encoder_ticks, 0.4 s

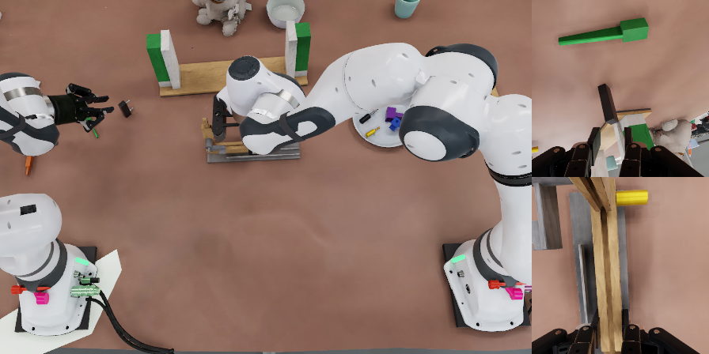R joints 54 40 4 -99 -5 138 -29, 345 35 20, 0 -1 -100, 100 1 0, 24. L joints 11 3 -9 -157 -110 139 -5, 440 440 92, 51 -59 -63, 85 46 26, 29. Camera -298 -1 1232, 41 1 -91, -1 -100 -1
2663,2503,2094,921,1996,3616,1720,24,2169,2078,1946,258,795,3624,1989,29

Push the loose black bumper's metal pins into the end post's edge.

2663,2503,2094,921,1996,3616,1720,0,2146,2086,1923,256,699,3689,1879,30
